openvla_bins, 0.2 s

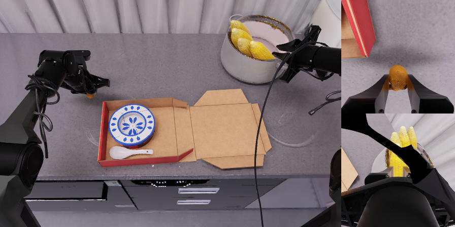R 322 -184 699, -41 -35 84, 49 -87 -12, 17. L -268 -77 785, 0 21 98, -100 1 0, 27. Camera 711, 0 -52 -85

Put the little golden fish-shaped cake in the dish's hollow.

128 128 128 128 128 128 47 164 136 110 130 136 140 0
